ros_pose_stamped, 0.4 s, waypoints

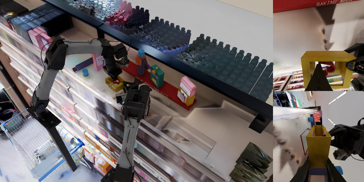R 418 72 93, 15 99 -4, 9 3 100, 36. L 413 141 106, 11 -6 -99, -14 -99 4, 2. Camera -190 -532 1023, 50 42 -75, 64 -77 0
right_pose: {position: {x: 0.4176, y: 0.0723, z: 0.0931}, orientation: {x: 0.086, y: 0.716, z: 0.692, w: 0.021}}
right_gripper: {position: 0.0362}
left_pose: {position: {x: 0.4129, y: 0.1411, z: 0.1055}, orientation: {x: 0.996, y: -0.070, z: 0.057, w: 0.026}}
left_gripper: {position: 0.0020}

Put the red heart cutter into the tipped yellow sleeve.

right_pose: {position: {x: 0.4176, y: 0.0723, z: 0.0932}, orientation: {x: 0.086, y: 0.715, z: 0.693, w: 0.022}}
right_gripper: {position: 0.0000}
left_pose: {position: {x: 0.4033, y: 0.1415, z: 0.0897}, orientation: {x: 0.996, y: -0.074, z: 0.039, w: 0.024}}
left_gripper: {position: 0.0000}
